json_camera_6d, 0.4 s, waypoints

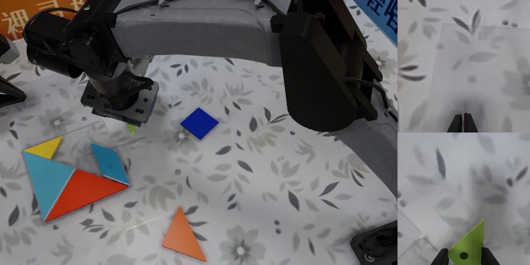R -116 -33 685, 0 29 96, 96 28 -8, 32. L -329 -67 742, 64 8 76, 50 72 -49, 4. Camera 608, 1 -54 -84
{"right": {"position": [-0.116, -0.033, 0.685], "rotation": [0.287, -0.916, 0.278, 0.958, 0.276, -0.080], "gripper": 0.032}, "left": {"position": [-0.329, -0.067, 0.742], "rotation": [0.585, -0.693, -0.422, 0.497, 0.717, -0.488], "gripper": 0.004}}

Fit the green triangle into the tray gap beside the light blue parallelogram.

{"right": {"position": [-0.156, -0.015, 0.647], "rotation": [-0.071, -0.960, 0.271, 0.984, -0.022, 0.179], "gripper": 0.028}, "left": {"position": [-0.329, -0.062, 0.749], "rotation": [0.585, -0.693, -0.421, 0.498, 0.717, -0.488], "gripper": 0.005}}
